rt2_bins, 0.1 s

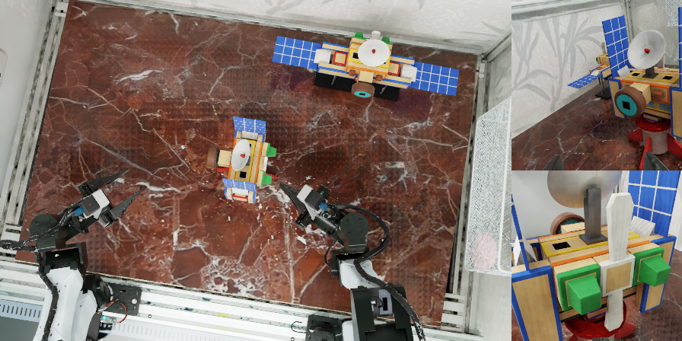R 307 -99 156, 47 88 -5, 88 -47 0, 0. L 257 226 229, 67 -74 4, -72 -67 -17, 46. Camera 126 -62 1361, 17 3 -98, 15 -99 0

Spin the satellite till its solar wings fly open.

0 128 128 128 128 127 128 255 144 130 134 129 126 126 127
